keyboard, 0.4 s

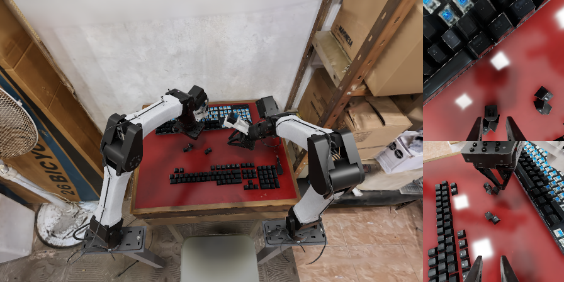R 65 749 488, -75 65 11, 22 8 97, 22. L -85 798 542, 8 99 10, 84 -1 -55, 26. Camera 853, -1 84 54, 100 1 0

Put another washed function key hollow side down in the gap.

R> d1 f1 s1 x1 L> f4 x1
